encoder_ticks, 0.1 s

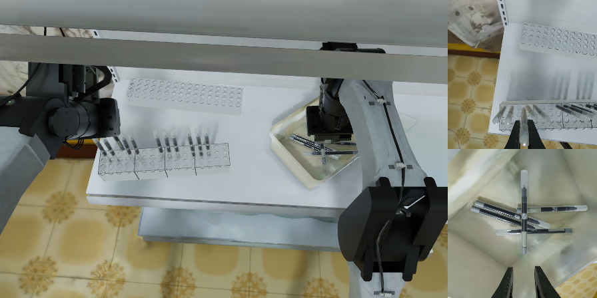R joints 4 140 136 -85 9 3, 477 -227 95, 4 -15 -99, 0 -99 15, 25. L joints -1 98 87 -45 -4 -7, 441 236 189, 55 6 -84, 13 -99 2, 9. Camera 120 -18 711, 46 3 -89, 6 -100 0
2089,3636,3593,1085,2146,2082,25,2042,3165,3033,1531,2008,1966,9

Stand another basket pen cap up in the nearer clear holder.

2086,3637,3578,1088,2162,2078,26,2048,3163,3037,1520,2000,1971,1
